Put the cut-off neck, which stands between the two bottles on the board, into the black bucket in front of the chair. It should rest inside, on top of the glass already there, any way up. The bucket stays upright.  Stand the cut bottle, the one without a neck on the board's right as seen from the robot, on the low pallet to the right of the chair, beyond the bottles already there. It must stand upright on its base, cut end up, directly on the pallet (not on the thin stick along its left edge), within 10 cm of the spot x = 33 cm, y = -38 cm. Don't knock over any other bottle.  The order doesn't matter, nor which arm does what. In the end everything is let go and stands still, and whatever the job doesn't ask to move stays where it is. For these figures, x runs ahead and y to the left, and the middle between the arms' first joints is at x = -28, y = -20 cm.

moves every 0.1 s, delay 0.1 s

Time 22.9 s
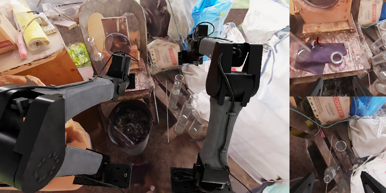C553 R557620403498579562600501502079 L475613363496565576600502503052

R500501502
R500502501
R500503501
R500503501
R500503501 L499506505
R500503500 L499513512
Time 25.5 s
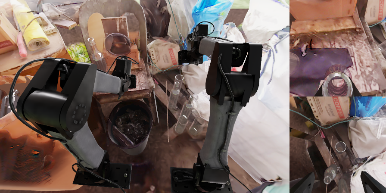C553 R557620403498578562600501502079 L474627375496566575600502503028

L506472494
L510463486
L507469483
L505479485
L499494488497497500500
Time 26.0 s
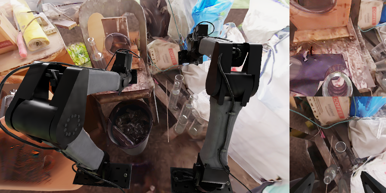C553 R557620403498578562600501502079 L477617376499563578600501501028

L497502488496497501500
L497500490497497501500
L497499491498497501500
L498498492498497500500
L498497495
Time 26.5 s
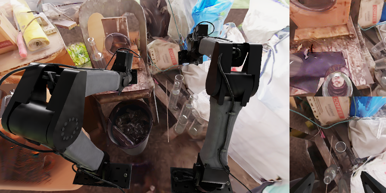C553 R557620403498578562600501502079 L477617374497565576600502502028

L498498497
L498500498
L499501499
hold
hold
